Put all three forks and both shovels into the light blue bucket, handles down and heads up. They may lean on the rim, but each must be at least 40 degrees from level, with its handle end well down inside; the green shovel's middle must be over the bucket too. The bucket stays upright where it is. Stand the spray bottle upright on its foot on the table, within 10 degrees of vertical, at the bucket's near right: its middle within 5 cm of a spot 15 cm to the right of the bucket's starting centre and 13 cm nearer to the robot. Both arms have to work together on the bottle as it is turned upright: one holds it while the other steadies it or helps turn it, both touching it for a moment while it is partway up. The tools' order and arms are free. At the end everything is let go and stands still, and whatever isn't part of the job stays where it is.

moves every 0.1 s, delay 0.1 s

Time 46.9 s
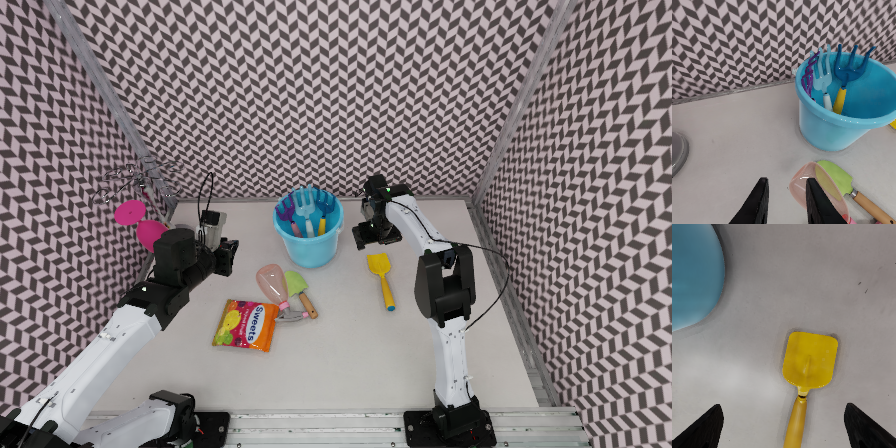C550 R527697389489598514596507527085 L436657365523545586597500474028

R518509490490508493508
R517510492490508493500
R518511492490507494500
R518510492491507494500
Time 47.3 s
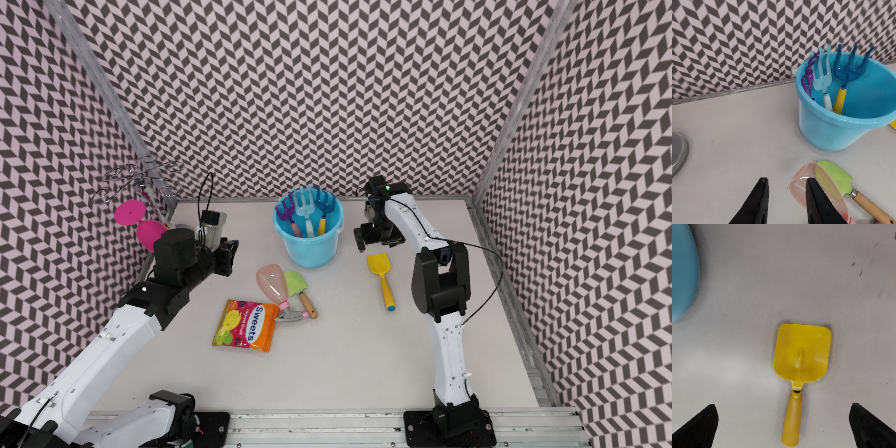C550 R530699389493599508597505522092 L436657365523545586597500474028

R517509491491507494500
R516508492492506494500
R514507492492506494500
R513506492493505495500
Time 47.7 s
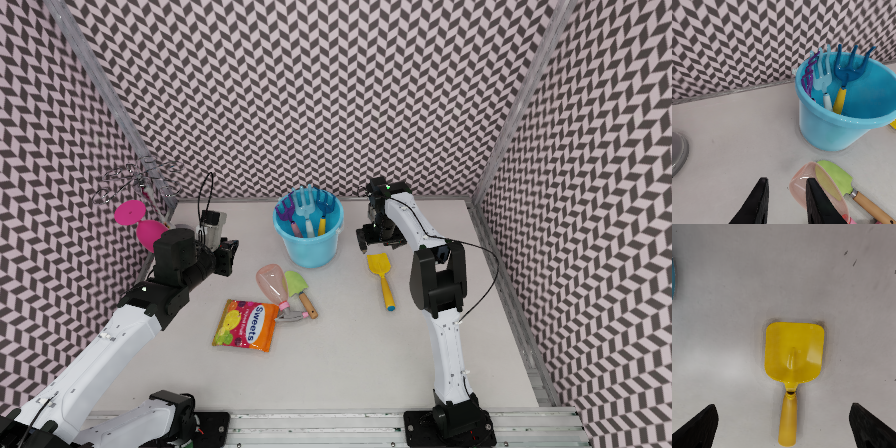C550 R532702389496600504598504519092 L436657365523545586597500474028

R512503492494504496500
R511502492495504496500
R510501493496503496500
R509501494496503497500
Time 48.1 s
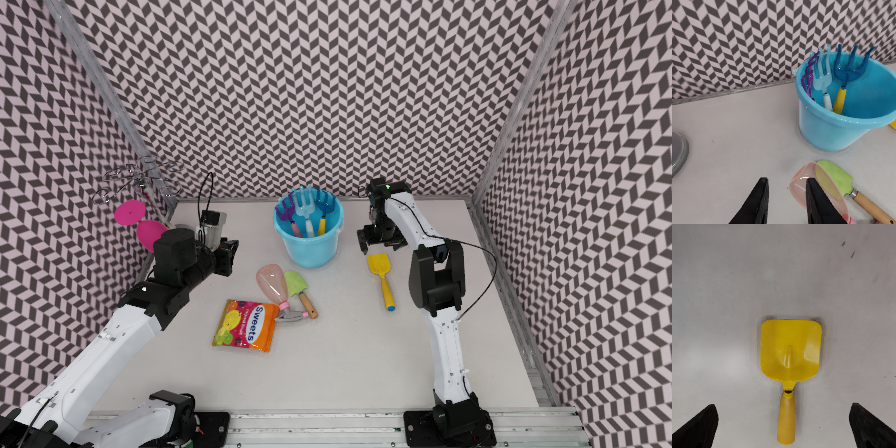C550 R533702388497600502599503517092 L436657365523545586597500474028

R508501495497502497500
R506501496498502498500
R503501497
R500501498
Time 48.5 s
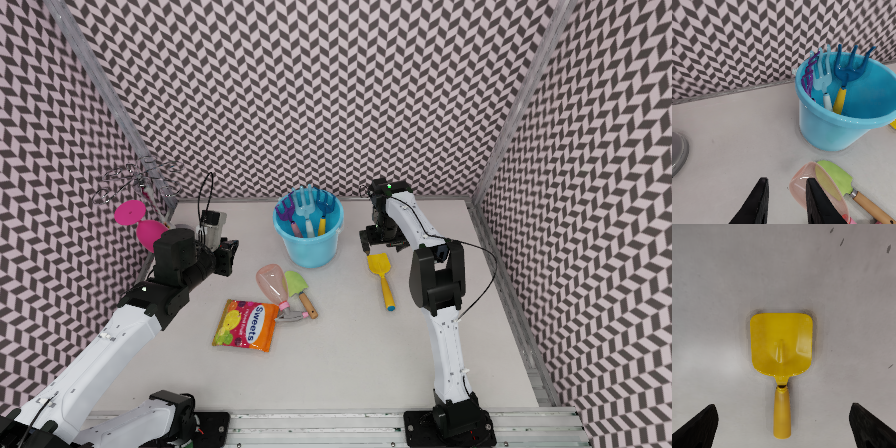C550 R535702387499600500599501515092 L436657365523545586597500474028

hold
hold
hold
hold
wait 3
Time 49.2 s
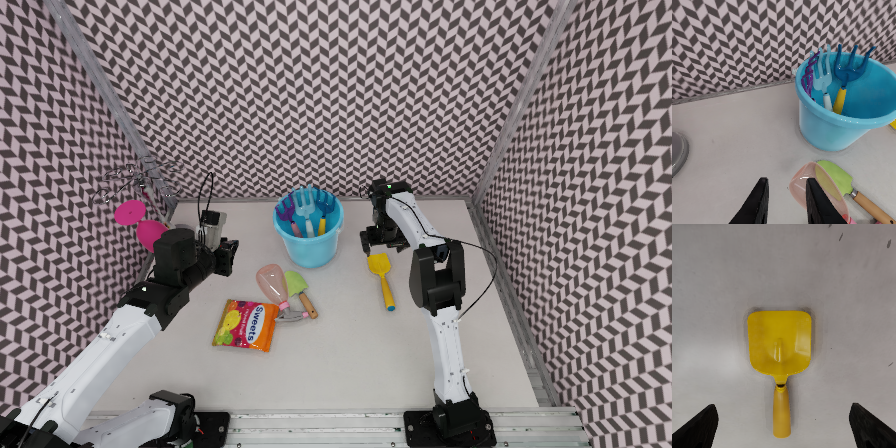C550 R535703387500600499599500514092 L436657365523545586597500474028

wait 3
R498508510
R496517518
R495527523
R495535523
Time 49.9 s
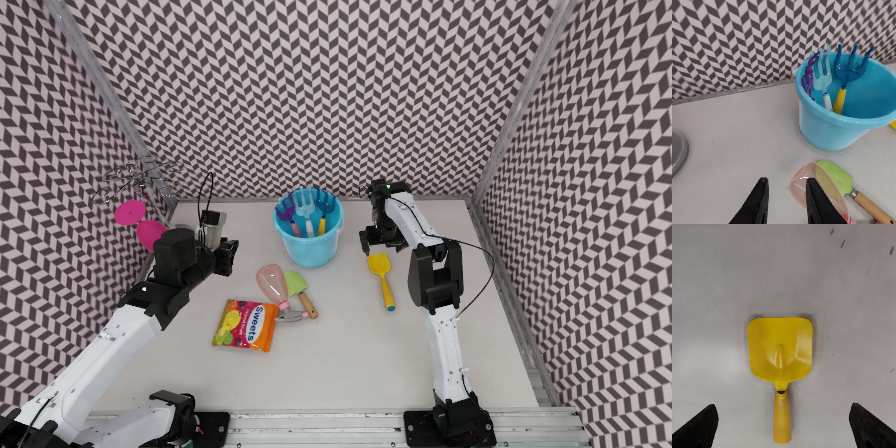C550 R534706390500600500599500514092 L436657365523545586597500474028

R497536515
R498534511
R499527508
R499525506
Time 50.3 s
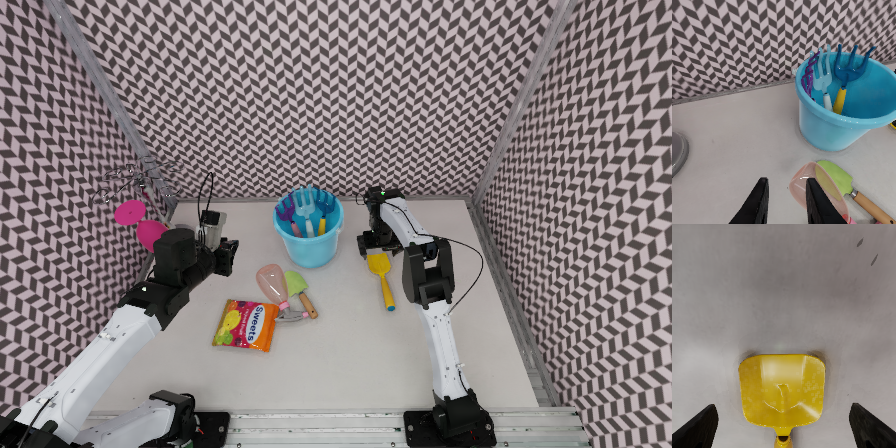C550 R533717392500600498599500514092 L436657365523545586597500474028

R499516507
R499510506
R499506505
R500506503
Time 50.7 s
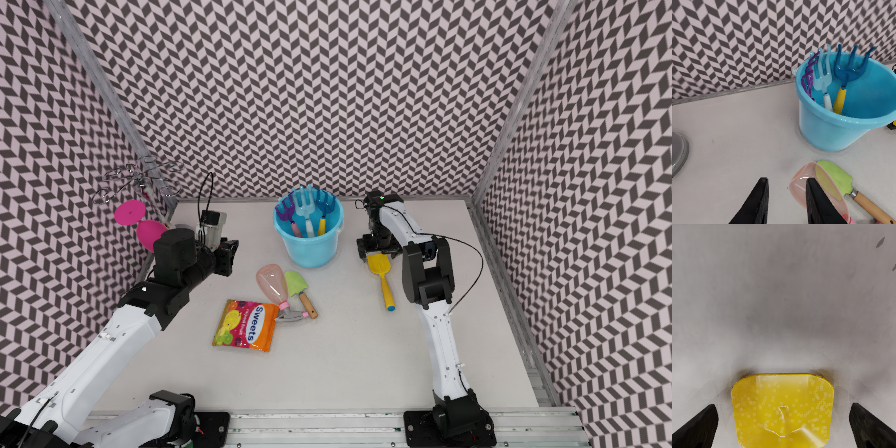C550 R533720393500600500599500514092 L436657365523545586597500474028

R501506501499500500493
R501506501499500500493
R501506501499500500486
R501503501500500500486
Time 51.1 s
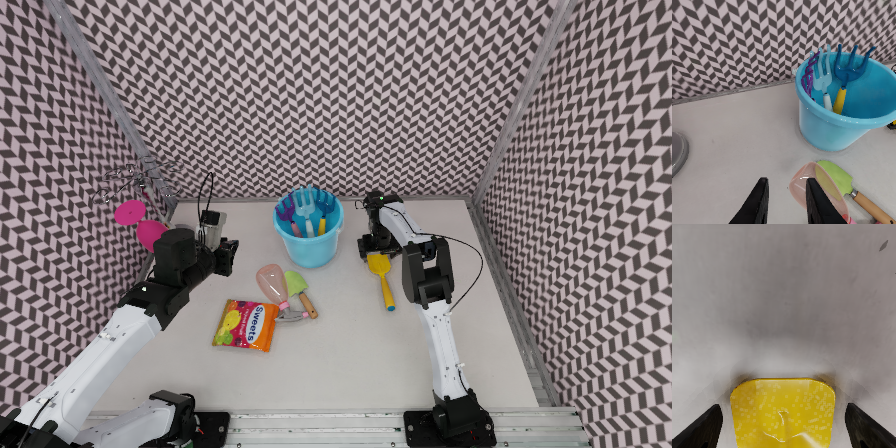C550 R533721393500600499599500514084 L436657365523545586597500474028

R500500502501500500486
R501499502501500500486
R501499502500500500486
R501499501500500500486
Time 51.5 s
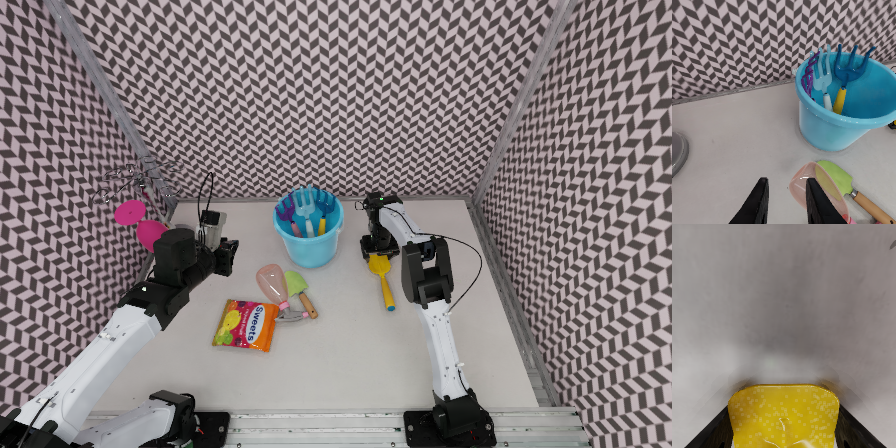C550 R533722393500600499599500514067 L436657365523545586597500474028

R501499501500500500493
R501499501500500500493
R500488501501500500493
R500478501
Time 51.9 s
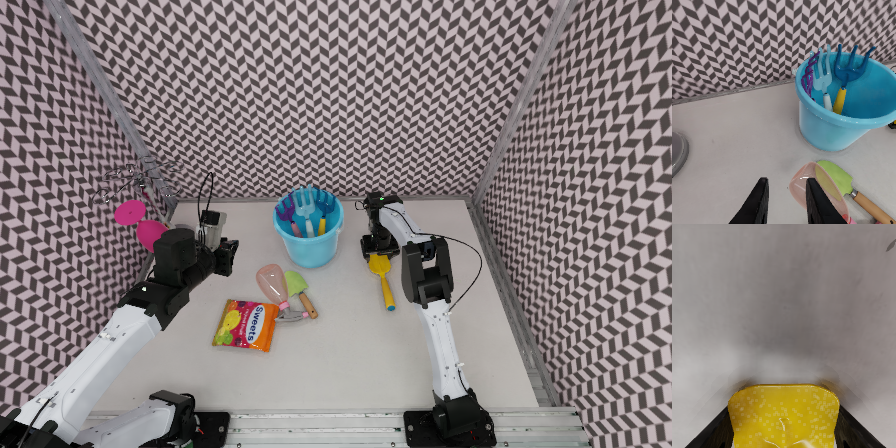C550 R533721394500600499599501514067 L436657365523545586597500474028

R502461501506500501490
R504448497509500501490
R506433494513499501490
R506417498519499502490
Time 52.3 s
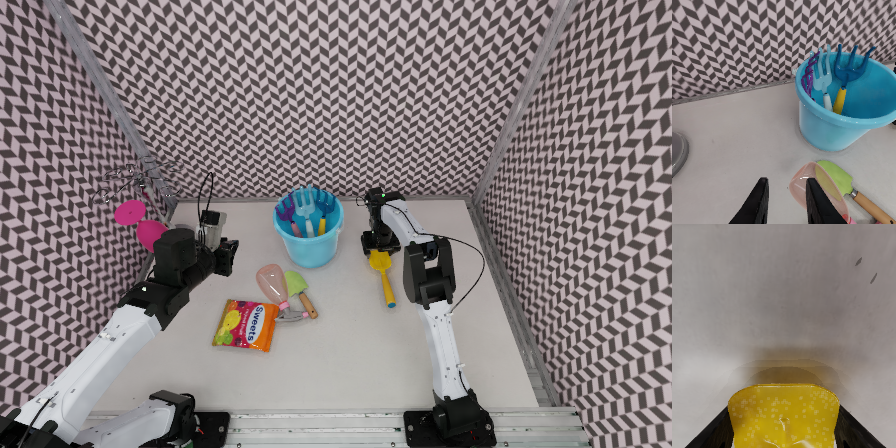C550 R534713393499600503599500514067 L436657365523545586597500474028

R504433501517499502490
R502458502511499502490
R501484501505499501490
R501497498
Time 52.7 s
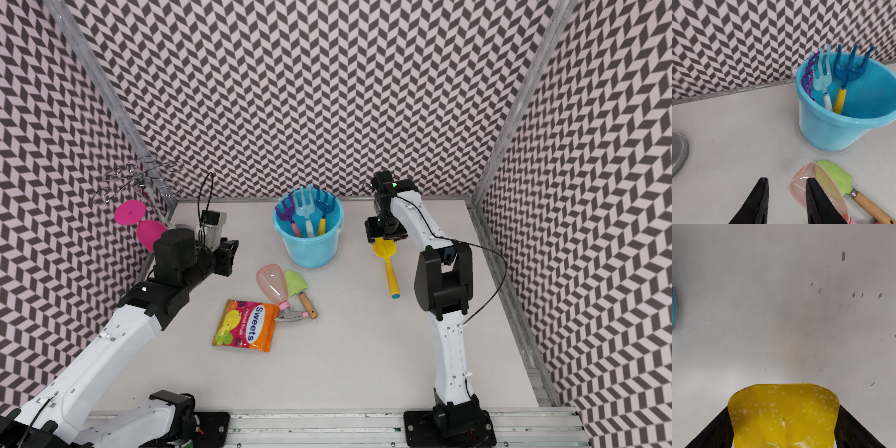C550 R535697394497598517599501514067 L436657365523545586597500474028

R500498497
R500497498
R500494499
R499492500
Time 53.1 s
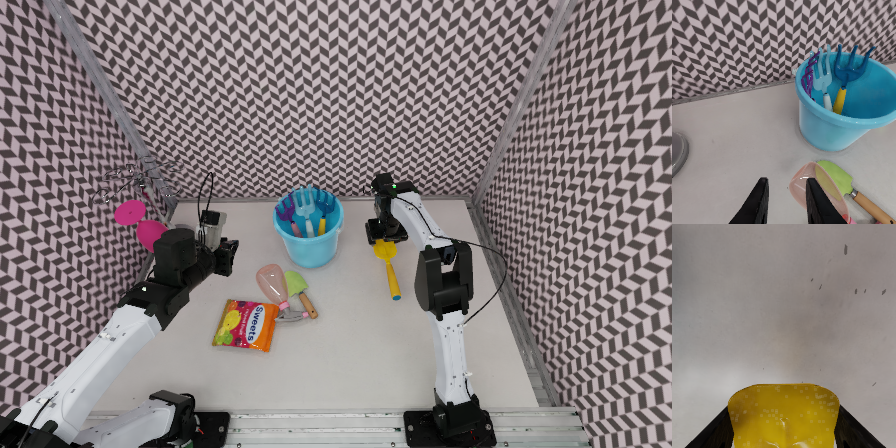C550 R535699394497599516599501515067 L436657365523545586597500474028

R499491500
R500492500
R500493500
R499496500
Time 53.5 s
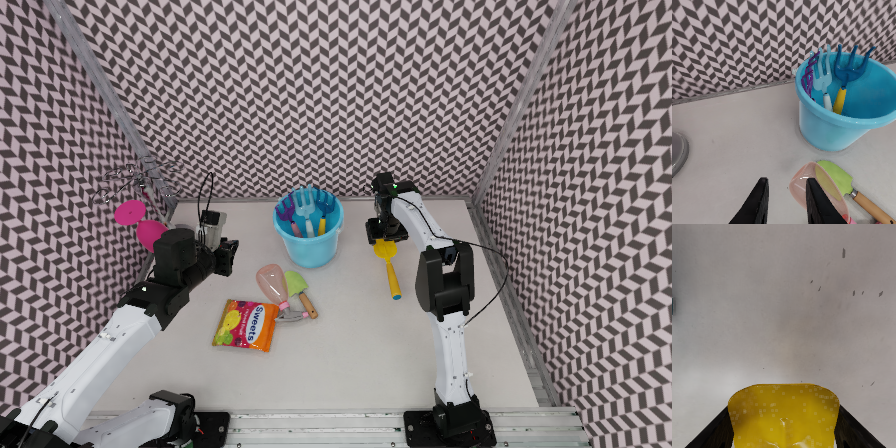C550 R535697394497598518599501515067 L436657365523545586597500474028

hold
hold
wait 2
R493488499504498501490
R486474499508495503490
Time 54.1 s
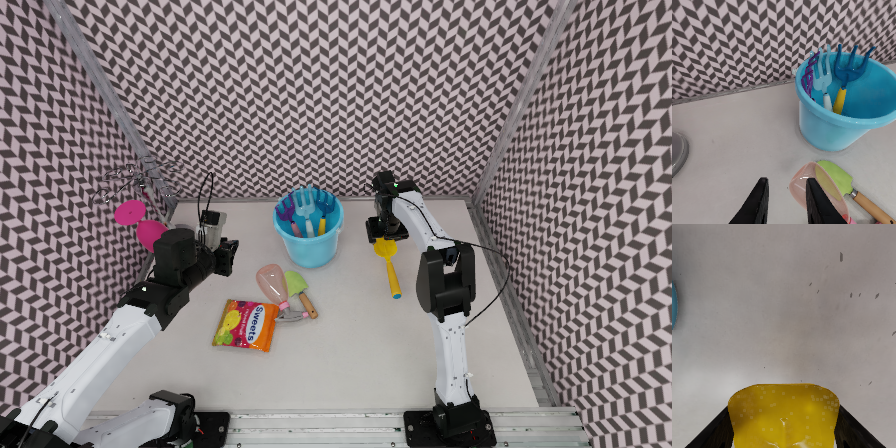C550 R535696394496598518599501515067 L436657365523545586597500474028

R481461499511492505490
R483465501510493505490
R479465501511492505490
R477468500511491506490
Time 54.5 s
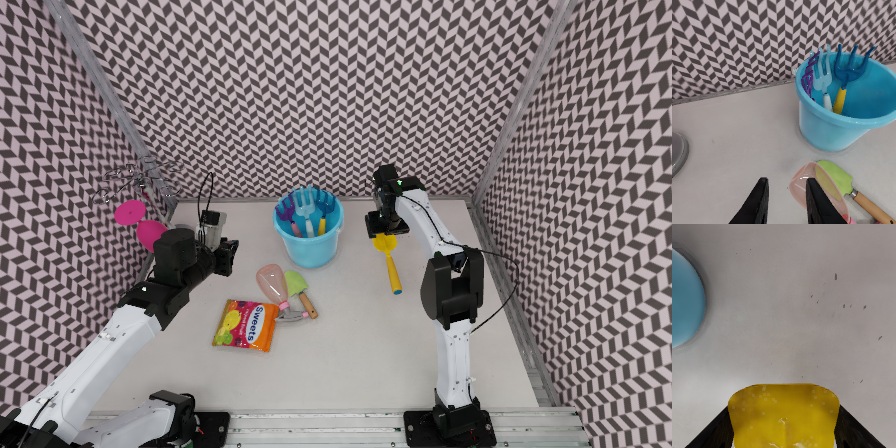C550 R533685394492596528598502520067 L436657365523545586597500474028

R474465499512490507490
R478472500509492506490
R477467502511491506490
R476466502512491506490
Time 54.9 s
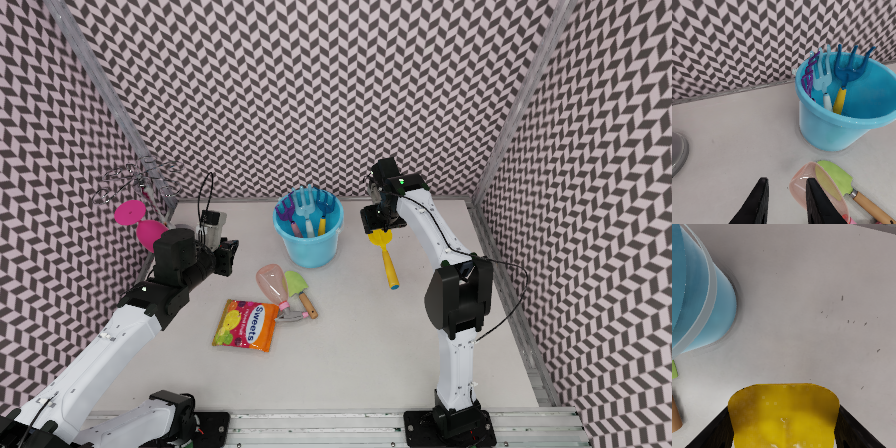C550 R529676392486592535596504526067 L436657365523545586597500474028

R472459502514489507490
R476464502512491506490
R476462503512491507490
R475460504513491507490
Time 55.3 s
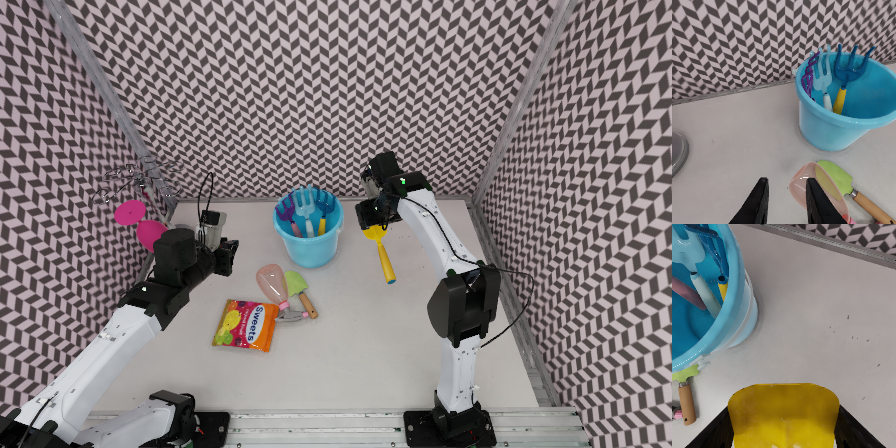C550 R523667391479588543594505535067 L436657365523545586597500474028

R472453505516490508490
R475458504514491507490
R475453504515491508490
R474451505516490509490
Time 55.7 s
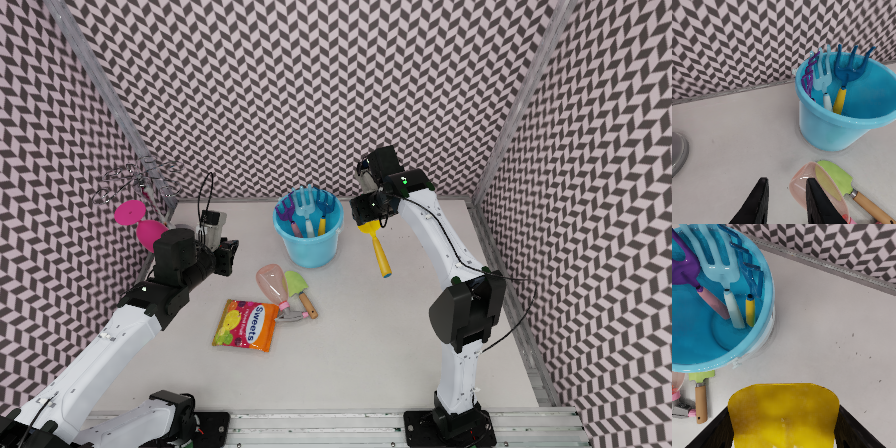C550 R518658391472582549591506542067 L436657365523545586597500474028

R471447504517489509490
R475456504514491508490
R474453503515491508490
R474452502516490508490
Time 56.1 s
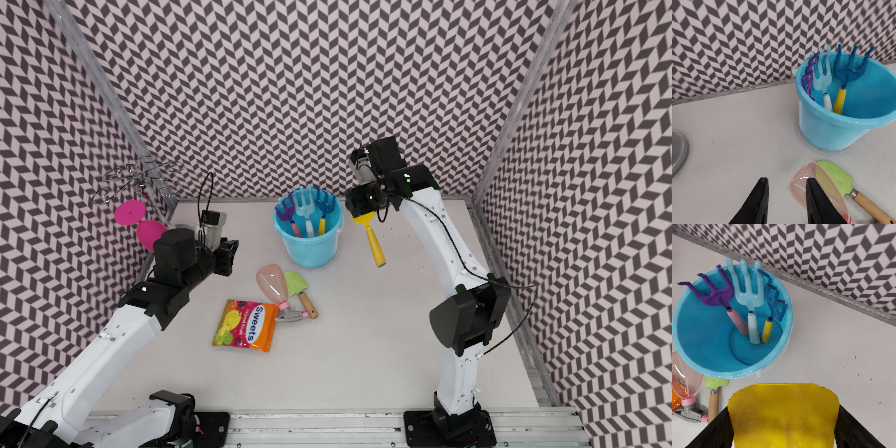C550 R514648391464576554587506548067 L436657365523545586597500474028

R471446502517489509490
R475453502515491508490
R474451503516491509490
R473454504516490509490
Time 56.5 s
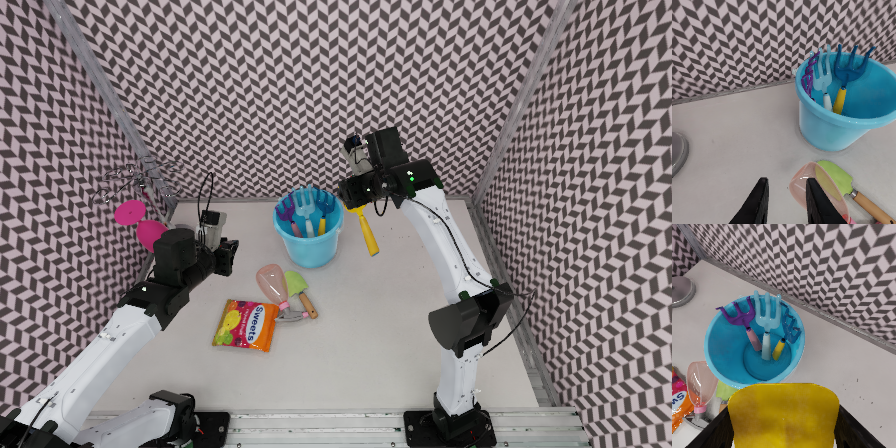C550 R508636391456567560583505556067 L436657365523545586597500474028

R470451504517490509490
R465448509520490511490
R461451515520490512490
R464464517517492511490
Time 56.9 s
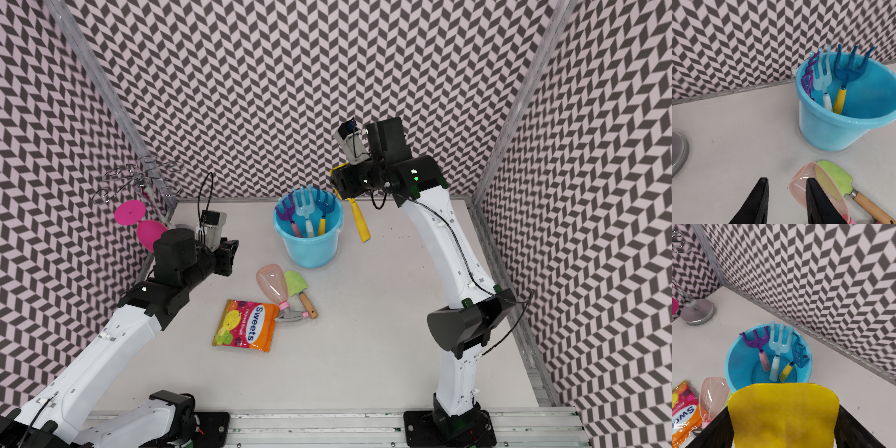C550 R502622390446553565578502563067 L436657365523545586597500474028

R462472525517493512490
R459479531517495512490
R455489538516496513490
R454500541513497512490
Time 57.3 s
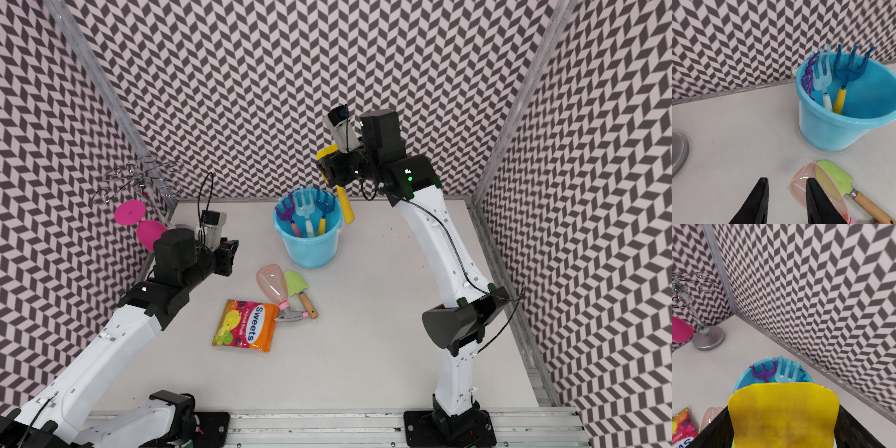C550 R493615396439538570575499566067 L436657365523545586597500474028

R458513539509498510490 L507511496495494500506
R463520536507499507490 L514520491490489499506
R468526530504499505490 L519530487485484498509
R471530527502500503490 L514538487481479499506
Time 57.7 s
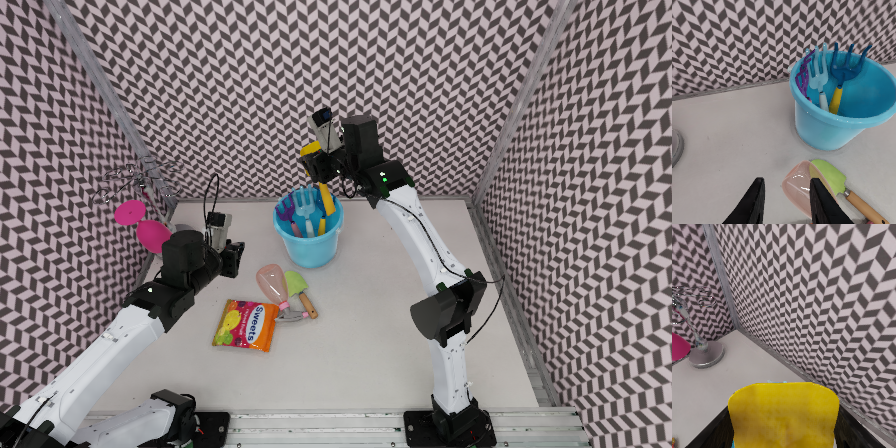C550 R484622404436533570573499568067 L442660363521549585597497477036

R475535524500500501490 L508540488480476499508
R477539523499500500490 L506540486480474500506
R479544521498500499490 L505539485480474500509
R480546520497500498490 L505539483480474500506
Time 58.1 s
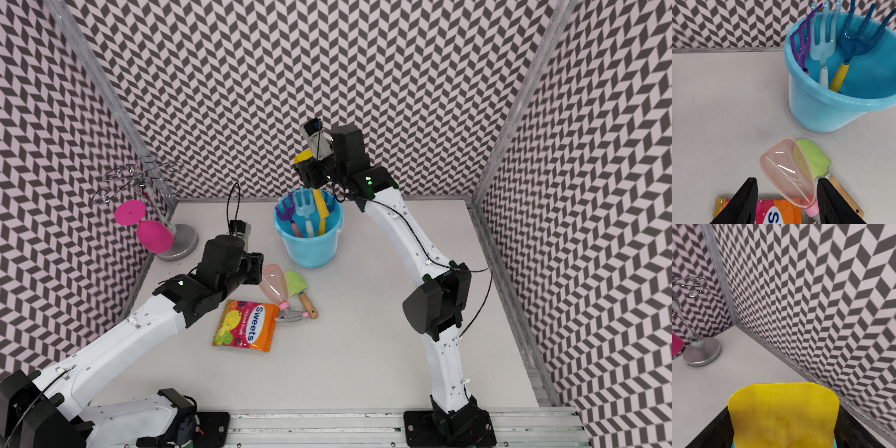C550 R480632409437536568573500568067 L450670360509563577600492495046

R480547518498500498490 L504540482480474501508
R480547517498500498490 L504540480480474501506
R482548515 L505540479480475502509
R483548515501500500490 L505540477480475502506
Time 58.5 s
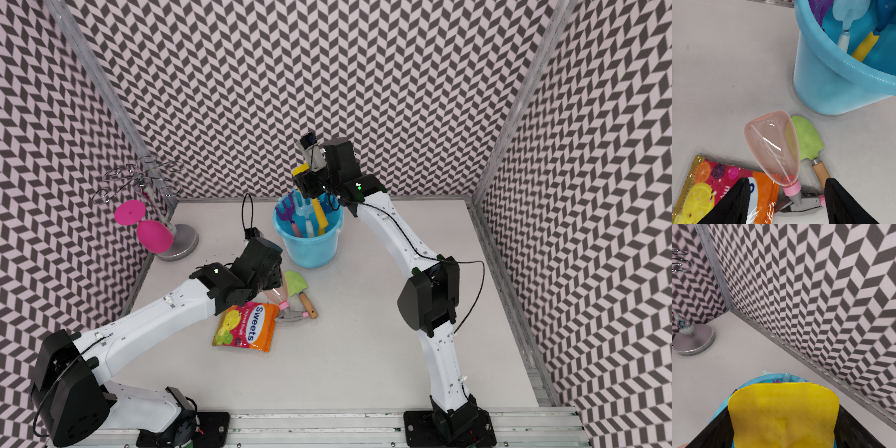C550 R477646412439543566574501567067 L457679357497576564598490517056

R484549514 L505540476480476503509
R485543513503500501490 L504539475480476504506
R485527512505499502490 L497529480485482505500
R485523511506499503490 L497527479485484504506
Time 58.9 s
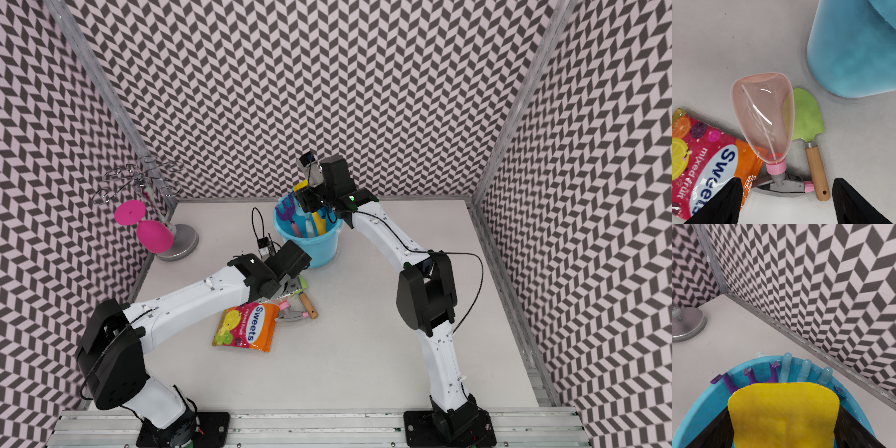C550 R476661413440547565574502567067 L463689354487586550593492537064

R486522510506499503490 L497524479486486504506
R487526509505499503490 L501525479485487504500
R487520508504499502490 L499523480487490505500
R487517508505499503490 L493518482489493506500
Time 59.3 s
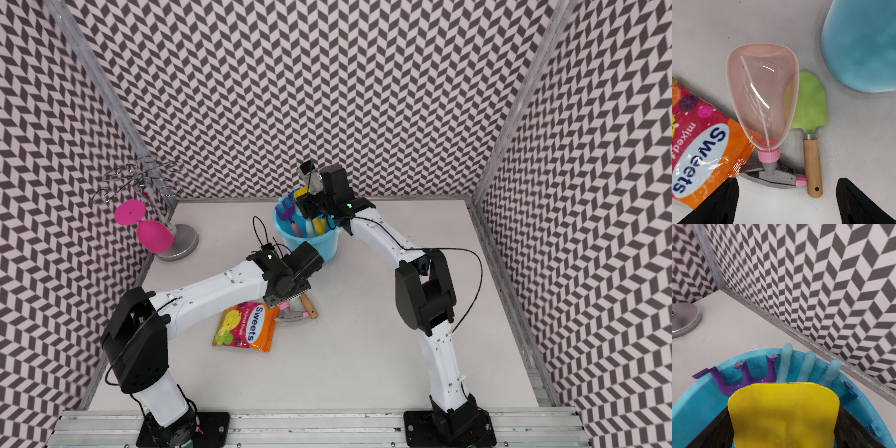C550 R476667414440546566574501567067 L466693352485589543588492547070

R488517507504499502490 L489512485491496506500
R488519506503499502490 L489509487493498506500
R489518506503499502490 L489509488493499506500
R488518506503499502490 L489509488494499507500
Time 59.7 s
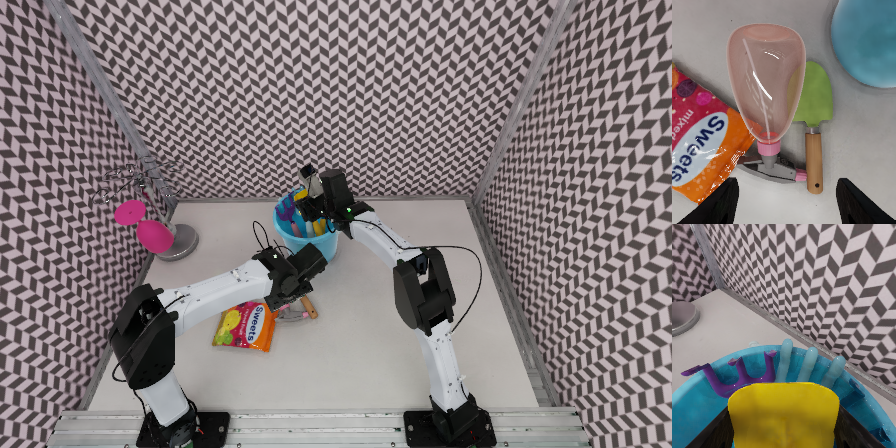C550 R475670414440544566574501567067 L467694351484591539586493550070

R489519505503499502490 L488509489494499507500
R489519505503499501490 L489508490494499506500
R489517505 L492507492496500505500
R489514505 L495504495497500503500
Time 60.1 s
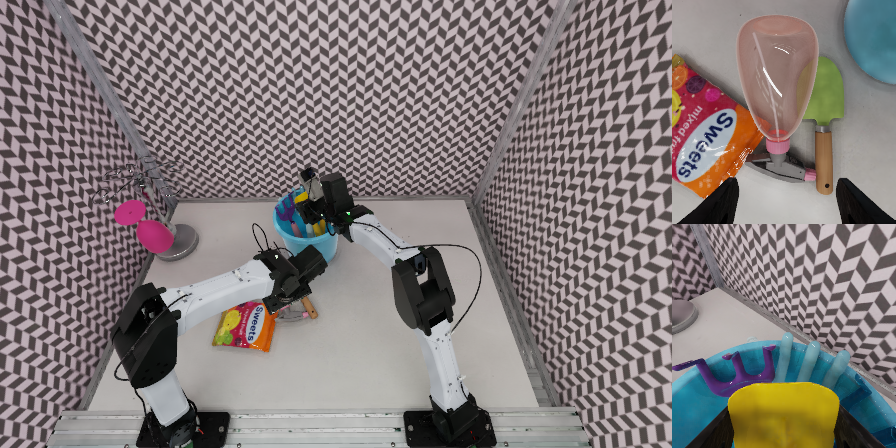C550 R475672414440544566574501567067 L464696349480591535586499551070

R489512505 L497502497
R489512505 L498501498
R489512504
R490512504
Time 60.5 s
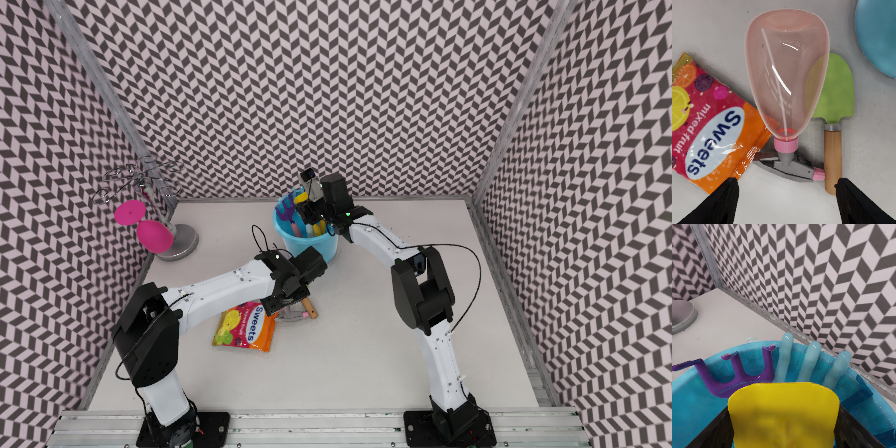C550 R475672415440544567574500567067 L464696348479592534586501551070

R490512504
R491511503
R495506502
R498499502
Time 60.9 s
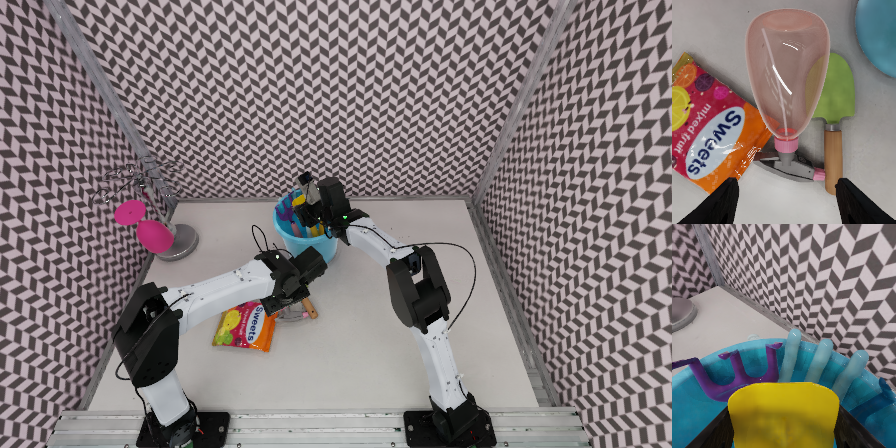C550 R473677415439543566573500568067 L464696348479592534586501551070

R500495502
R501496501
R501497501
R501498500
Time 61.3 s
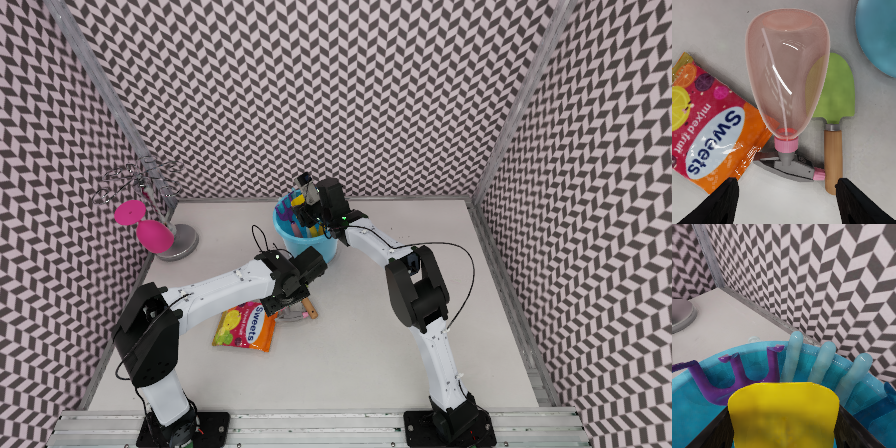C550 R472676415439542567574500568067 L464696348479592534586501551070

R501498500
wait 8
R501499500499500500515 L497511507
R501499500499500500515 L494522513
R501498500500500500511 L492532516
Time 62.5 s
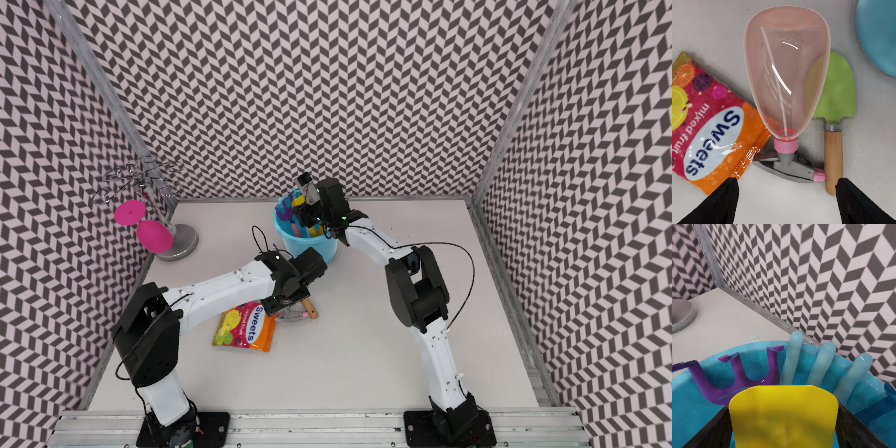C550 R472676415439542567574500568075 L463698348479592534586501551070

L492537519
L497539515
L502538511
R503486496 L505530508502502499500
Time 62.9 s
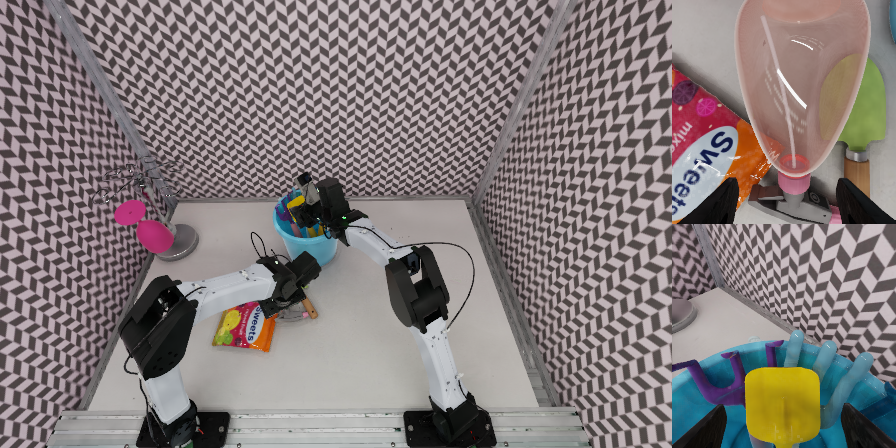C550 R472676415439542567574500568080 L460711351477592532585503552070

R506474493 L505524508502502499500
R514464484 L504514507
R520454477 L503507506
R519458476 L501504504
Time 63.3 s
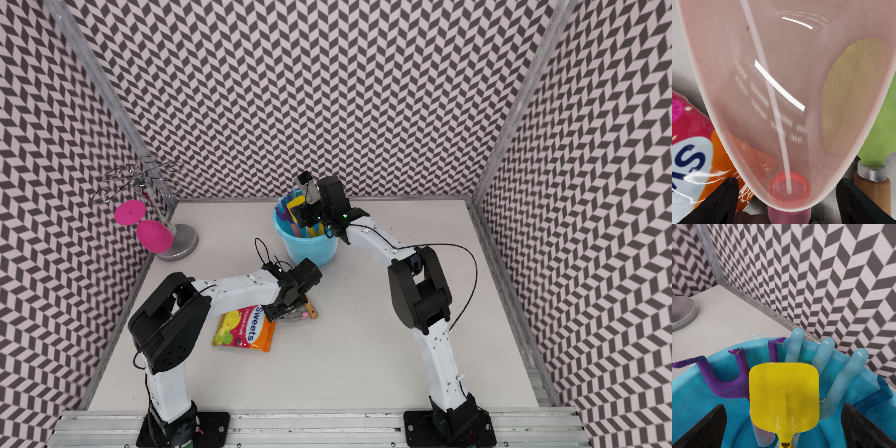C550 R474670412439543566574500568080 L461716352479592534586501551070

R524470474 L500503503
R528487474 L499503502
R533500471496498499500 L499503502500500501493
R535499470496498499500 L498503501500500501493
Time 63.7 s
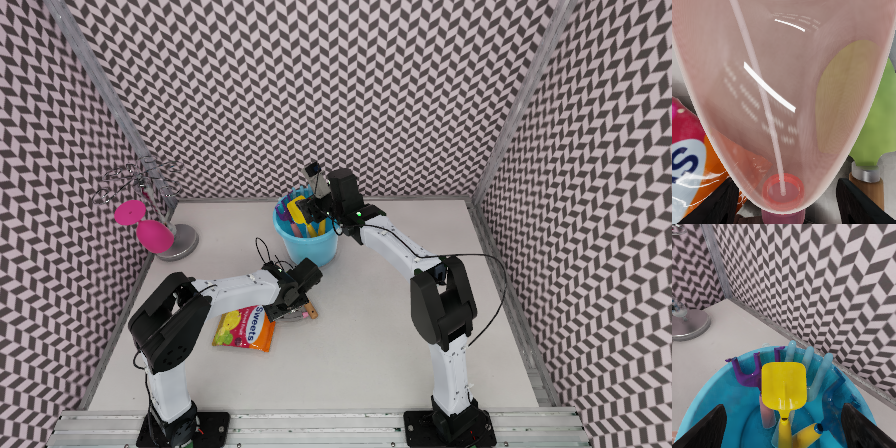C550 R481659405438540568574499568080 L461716353480592535586500551069

R535497469498497499500 L498503501500500501486
R534496468499496500500 L498501501500500500486
R534500468499496500500 L499500501500500500486
R534504469499495500500 L499500501500500500486
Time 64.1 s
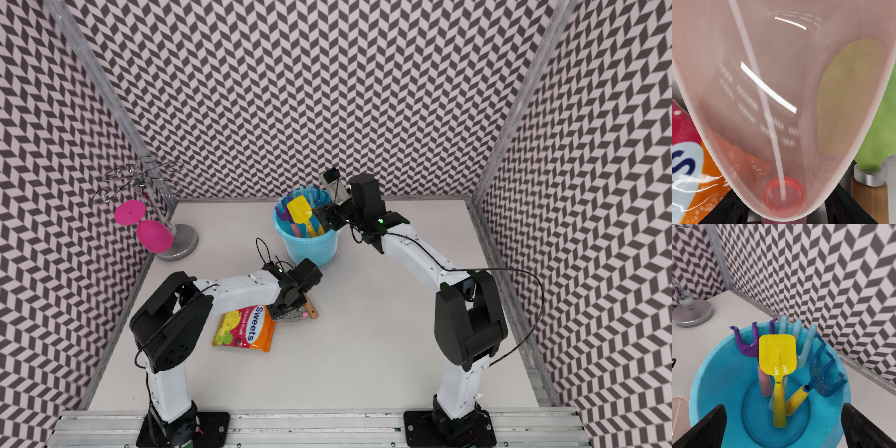C550 R495657396438542566573500568080 L461717353479592534586500551048

R534506470499495500500 L500500500500500500486
R533506470499495500500 L500500500500500500486
R532505470499495500500 L500500500500500500486
R532506469499494500500 L500500500500500500486
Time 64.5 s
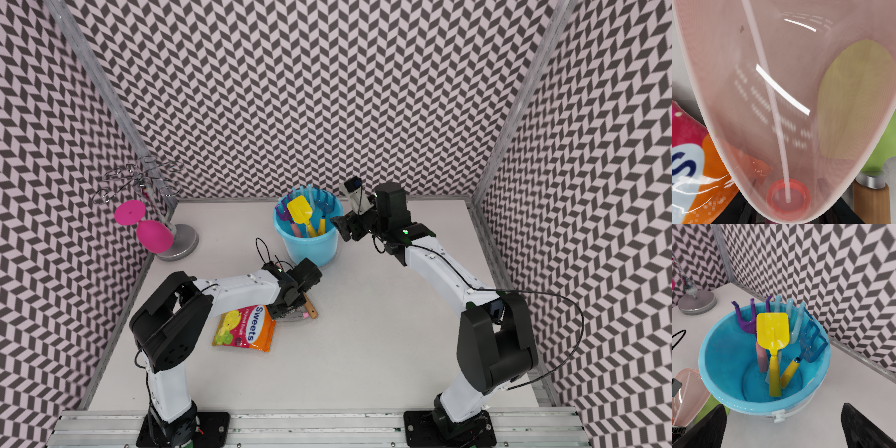C550 R507657388437543565572500569080 L461717353479592535586500551041

R532508468498494499500 L499491497500500500486
R532510467498494499500 L498482494500500500493
R530511467497493499500 L496469488500500500493
R526512468497493500500 L495458484500500500493
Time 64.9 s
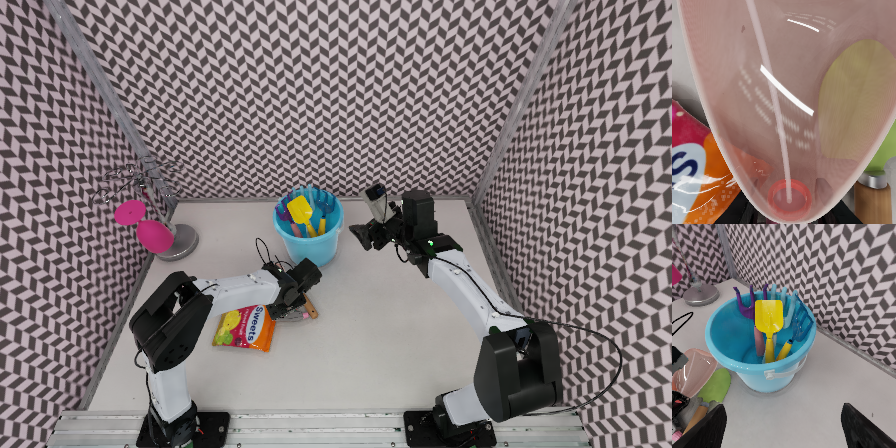C550 R519656380437542565571498571080 L460716352478592533586503550040

R519512473497494500500 L496455486
R513514476496494500500 L499457487502499498490
R509514480496494500500 L499463488
R509513483496495500500 L499468489
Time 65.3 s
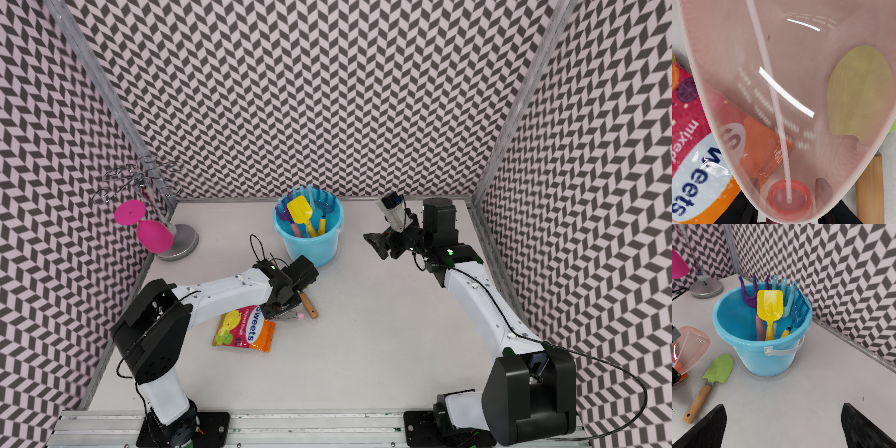C550 R525656375435542563569498573080 L458707348478592533587503550040

R507513484496496500500 L499470491
R505512485496497501500 L500472493503499498490
R504512486496497501500 L500473495503499498490
R504512488496497501500 L501474495503499498490
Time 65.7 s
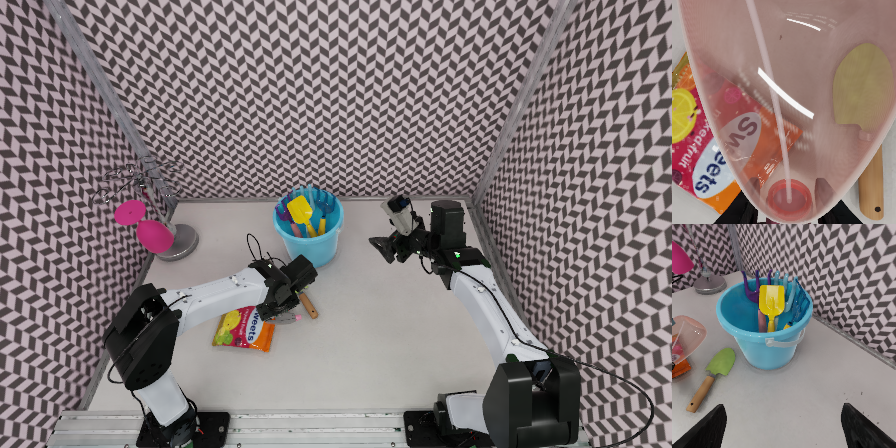C550 R528657373434543562568498573080 L457703346477592532587504550040

R504512489496497501500 L501474496504499497490
R504511488497497501500 L502474496504499497490
R503511488497497501500 L502475497504499497490
R501511489497498501500 L502479498503499498490
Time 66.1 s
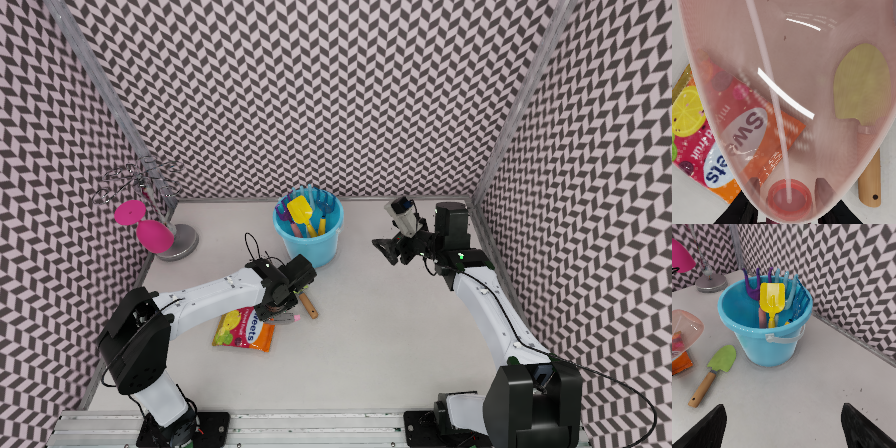C550 R530657372434543561567498574080 L457700344477592532587504550040

R500511491496498501500 L502481499503499498490
R499511492496498501500 L502483500504499497490
R499511493496498501500 L503483500504499497490
R499510493497498501500 L503483501504499497490
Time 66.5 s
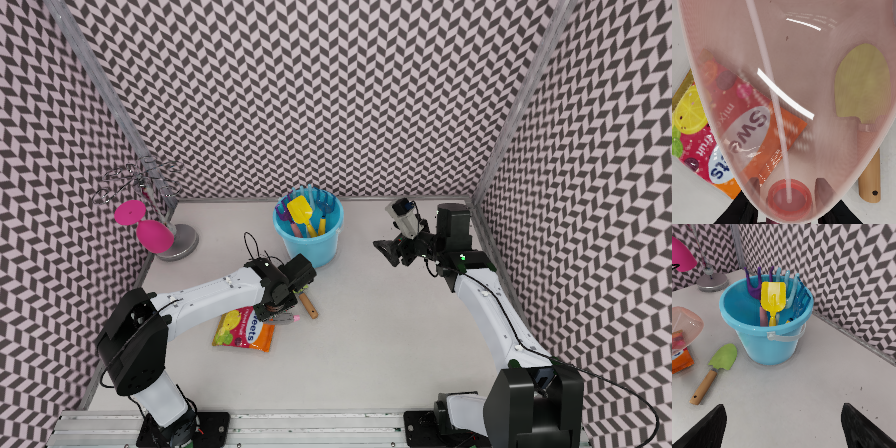C550 R530657371433543561567498574080 L457699344477592531587505550040

R500509494497499501500 L503484500504499497490
R500506496 L502485501504499497490
R500501498 L501490501503499498490
L500496501
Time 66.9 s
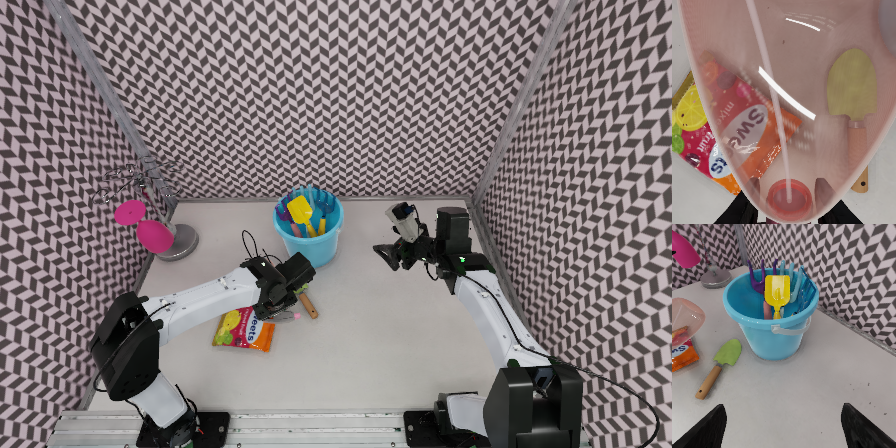C550 R530660369433545559566501575080 L458696344479592534586501550040

hold
hold
hold
hold
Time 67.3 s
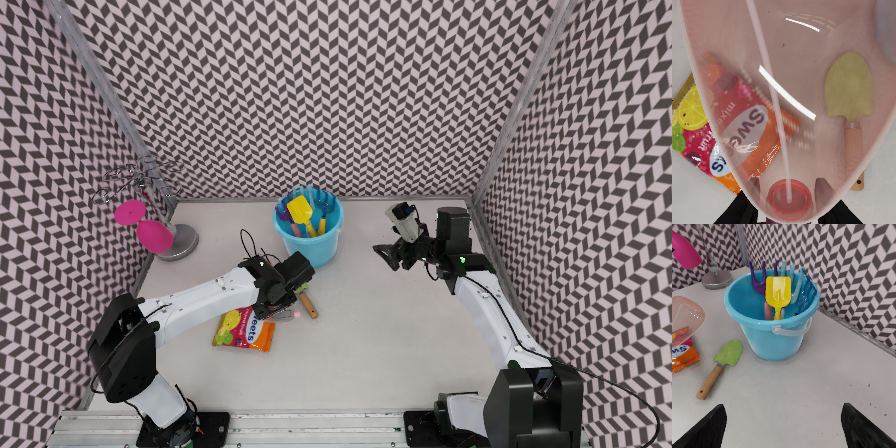C550 R530659369432544559566501575080 L458695344479592535586500551040

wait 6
L503496500498501493490
L506492500496502485490
R492504496507495500500 L509487500494503477490
R484507492514491500500 L510482500494503471490
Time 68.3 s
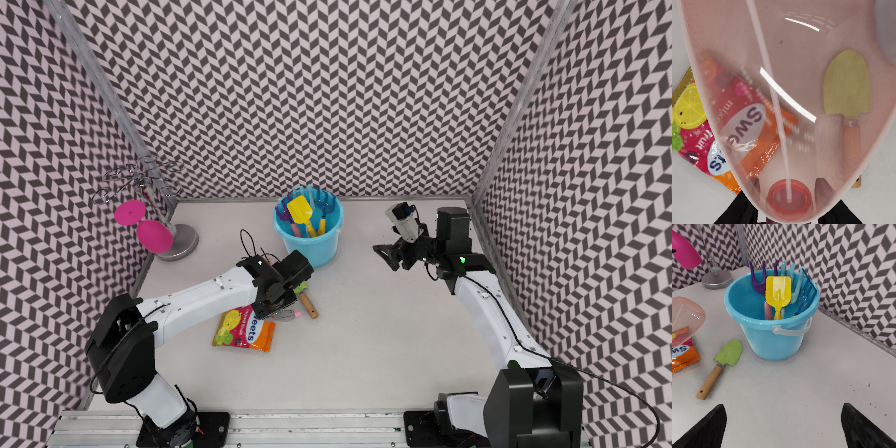C550 R530660369432544559566501575080 L458694344486594533586494552040

R476507488521487501500 L513482497494505470490
R471499490527485501500 L516485494493506469490
R467491491531483501505 L518487493492507469490
R467487493533483502505 L519486494492507468490
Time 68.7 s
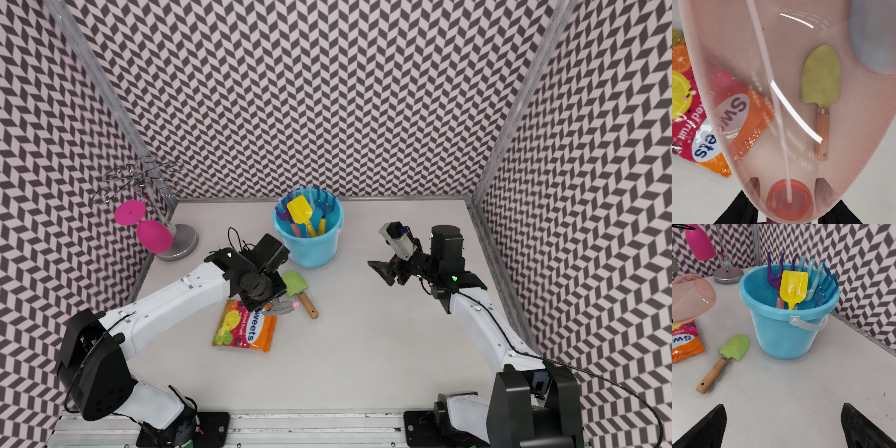C550 R524669363426536556557491582082 L459688345512595528581475553040

R468486492534483502500 L520484494493508468490
R469488491534483502500 L521482494494508467490
R468491491533483502500 L521480494495508467490
R469493490532483502500 L521478494496508466490
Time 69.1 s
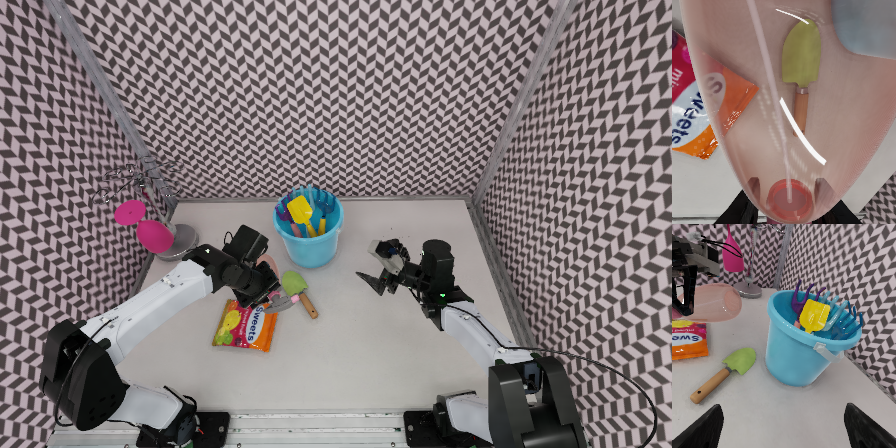C550 R517669360417523552546473585085 L460685345533592522574460554040

R469493489532483502505 L522476495496508465490
R469493487533484503505 L522474495497508465490
R469493486533484503500 L522472496497508464490
R469495485533484503500 L521470495498508464490
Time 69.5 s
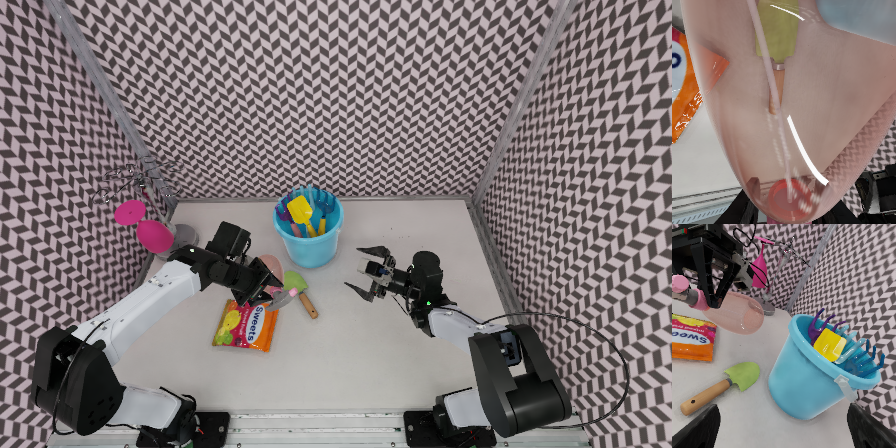C550 R507673356409509540531452582089 L463681345560579516560443557040

R470493485533484503500 L520469495498508464490
R469494484532485503500 L520467495498507463490
R468494485529486503500 L519466495498507464490
R469494487526488503500 L517466495499506466490
